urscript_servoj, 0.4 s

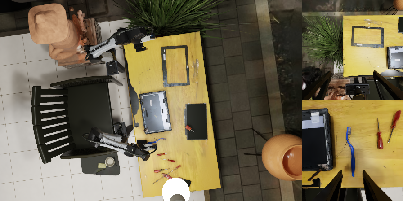R joints -31 52 31 -47 -14 -27, 190 -357 77, 43 1 -90, -2 -100 -2, 46. L joints 13 76 98 -83 7 11, 277 329 308, 48 -1 -88, -1 -100 1, 93. Camera 310 -41 1994, -3 0 -100, 99 -13 -3
servoj([-0.5472, 0.9101, 0.5476, -0.8223, -0.2363, -0.4741]) # right
rq_move(129) # right
servoj([0.2210, 1.3351, 1.7069, -1.4530, 0.1200, 0.1979]) # left
rq_move(0) # left

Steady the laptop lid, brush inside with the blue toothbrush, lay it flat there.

servoj([-0.5795, 0.8912, 0.4858, -0.7350, -0.2855, -0.5386]) # right
